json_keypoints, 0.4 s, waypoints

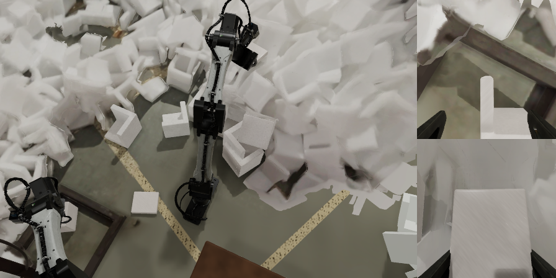R 36 -762 297, -31 -59 -75, -93 36 10, 80. L 431 61 114, 42 26 -87, 49 -87 -2, 93. Camera -165 30 1133, 20 -43 -88, -91 -41 0
{"right": {"points": [72.5, -691.5, 387.4, 82.5, -779.8, 292.5, -10.8, -743.8, 302.3]}, "left": {"points": [380.3, 30.0, 218.1, 458.3, 11.4, 112.4, 403.0, 110.1, 114.7]}}

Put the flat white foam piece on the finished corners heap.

{"right": {"points": [75.8, -681.6, 396.6, 92.5, -772.0, 300.6, -13.5, -731.5, 311.9]}, "left": {"points": [380.3, 30.0, 218.1, 458.5, 11.1, 112.4, 402.8, 110.4, 114.7]}}
